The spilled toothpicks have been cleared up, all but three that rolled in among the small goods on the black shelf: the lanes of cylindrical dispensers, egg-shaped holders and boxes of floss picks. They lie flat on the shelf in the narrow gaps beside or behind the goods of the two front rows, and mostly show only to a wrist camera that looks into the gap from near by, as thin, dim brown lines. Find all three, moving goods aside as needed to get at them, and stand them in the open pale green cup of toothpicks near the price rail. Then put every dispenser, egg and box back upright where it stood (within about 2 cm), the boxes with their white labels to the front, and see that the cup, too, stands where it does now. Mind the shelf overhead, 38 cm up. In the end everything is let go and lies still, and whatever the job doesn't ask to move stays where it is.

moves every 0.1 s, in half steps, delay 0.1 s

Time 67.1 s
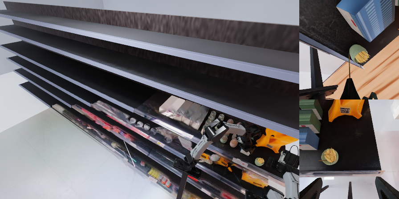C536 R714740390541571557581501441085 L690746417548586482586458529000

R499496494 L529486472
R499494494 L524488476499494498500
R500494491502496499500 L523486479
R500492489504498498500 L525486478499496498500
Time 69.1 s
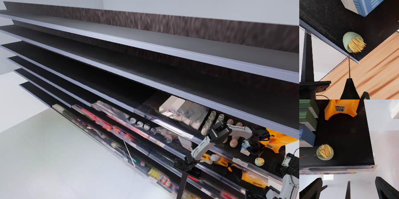C536 R715739384543570557580500440085 L697742409548586482585459533000

hold
hold
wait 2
L513502501499500498500
L525504502500500496500
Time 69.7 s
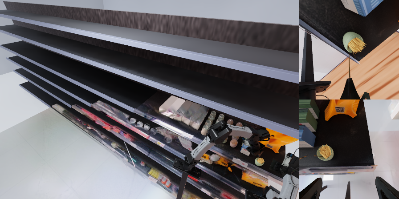C536 R715739384543570557580500440085 L697742409548586482585459533000

L534508502501498493500
L539510500500498491500
L539514498500500491500
L535518495499500494500
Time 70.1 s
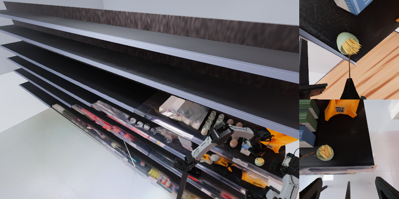C536 R715739384543570557580500440085 L702744409551584483584457533000

L527528492
L525532491500500500500
L515536494
L511536495499500503500
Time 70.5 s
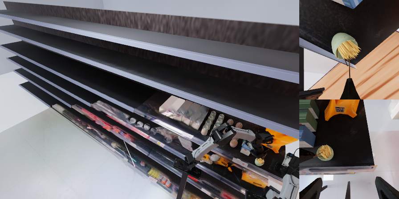C536 R715739384543570557580500440085 L706750408551584482584456533000

L502530499500500504500
L497528499
L496520500500500504500
L493516499
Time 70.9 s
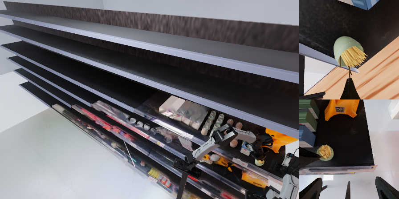C536 R715739384543570557580500440085 L707754407549585482585458533000

L493516499
L491518500
L491518500
L491518500
L489518500500500504516
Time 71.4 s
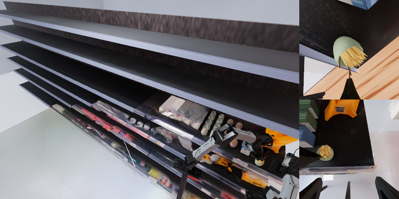C536 R715739384543570557580500440085 L707754407549585482585458533000

L489518500500500504516
L488518499500500504511
L488518499
L493512499
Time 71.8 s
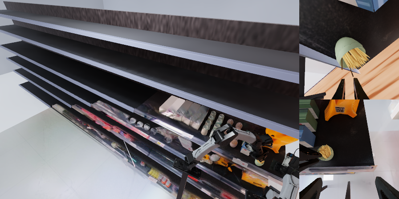C536 R715739384543570557580500440085 L706755407548586482585459533016

hold
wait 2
L496484502
L491466504
L484460507496496500500
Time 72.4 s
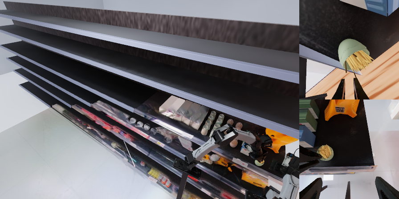C536 R715739384543570557580500440085 L705757407547587482586461533016

L481450513494492496500
L471446508494492496527
L460444498496494495527
L458446490499496494531
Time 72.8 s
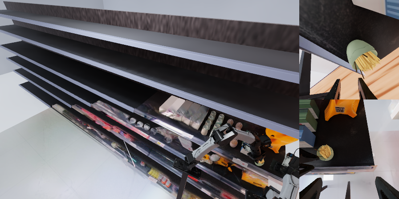C536 R715739384543570557580500440085 L701757407544588481587464535036

L463450486499498492519
L471456484500498491509
L480458485500500491500
L486460484502500490500
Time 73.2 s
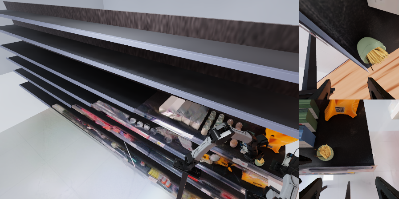C536 R715739384543570557580500440085 L694755405543588481587465536060

L494460487502502490500
L494460487502502490500
L496460486502502490500
L495458485503502488500
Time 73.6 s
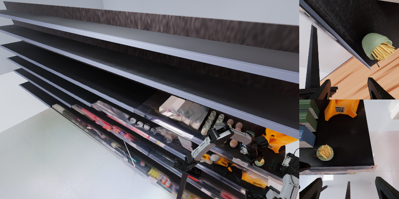C536 R715739384543570557580500440085 L692755402543588481587465535060

L496458486503502488500
L499458492502502490500
L502460499500500491500
L503460503500500491500
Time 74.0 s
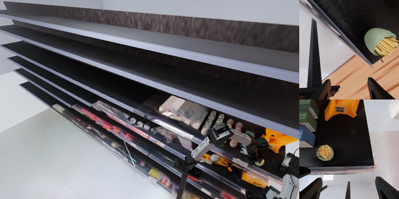C536 R715739384543570557580500440085 L691755400544588482587464533060

L503460503500500491500
L503460501500500491500
L503460503500500491500
L503466501500500491500
L501478502
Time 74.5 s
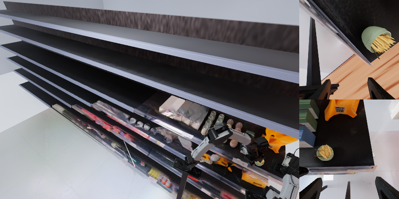C536 R715739384543570557580500440085 L692752400546587482586461533060

L501490502
hold
hold
hold
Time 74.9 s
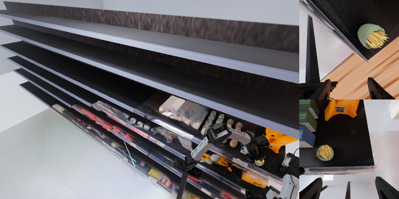C536 R715739384543570557580500440085 L692750400548586482585460533060

hold
hold
hold
hold
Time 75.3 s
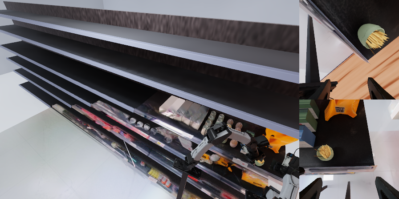C536 R715739384543570557580500440085 L692750400548586482585460533060

hold
hold
hold
hold
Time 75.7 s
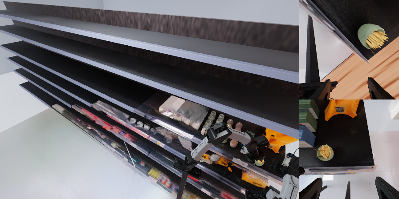C536 R715739384543570557580500440085 L692750400548586482585460533060

hold
hold
hold
hold
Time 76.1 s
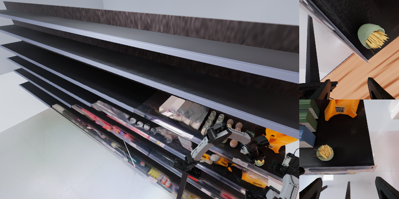C536 R715739384543570557580500440085 L692750400548586482585460533060

done
